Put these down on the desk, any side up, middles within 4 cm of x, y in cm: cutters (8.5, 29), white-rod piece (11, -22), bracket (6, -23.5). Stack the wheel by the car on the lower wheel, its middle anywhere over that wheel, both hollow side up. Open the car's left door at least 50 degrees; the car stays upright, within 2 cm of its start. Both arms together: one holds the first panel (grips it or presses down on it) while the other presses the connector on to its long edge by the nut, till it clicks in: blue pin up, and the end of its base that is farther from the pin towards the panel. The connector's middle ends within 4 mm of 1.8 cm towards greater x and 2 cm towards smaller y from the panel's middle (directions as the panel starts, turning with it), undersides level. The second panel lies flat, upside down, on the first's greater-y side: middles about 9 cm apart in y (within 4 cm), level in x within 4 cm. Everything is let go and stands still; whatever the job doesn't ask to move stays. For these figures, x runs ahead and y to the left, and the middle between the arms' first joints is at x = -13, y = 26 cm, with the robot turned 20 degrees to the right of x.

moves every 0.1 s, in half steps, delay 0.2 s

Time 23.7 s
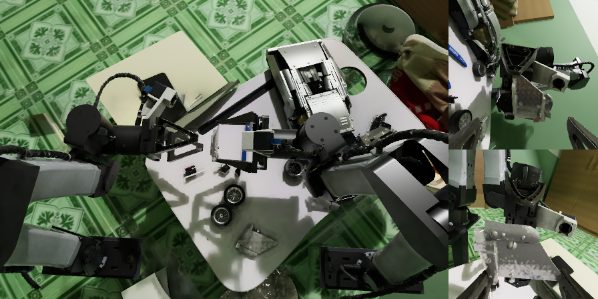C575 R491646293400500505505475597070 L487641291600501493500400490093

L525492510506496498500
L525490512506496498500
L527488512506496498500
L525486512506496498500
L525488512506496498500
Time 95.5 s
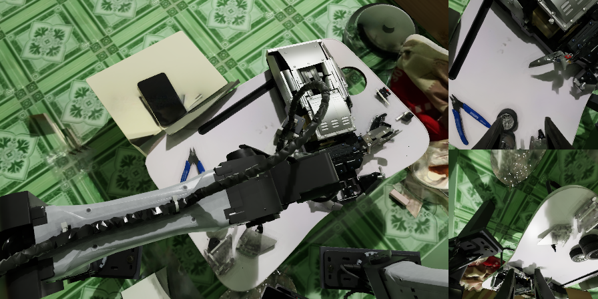C575 R524654224509597520409500541022 L520649280517592535589501454046

done
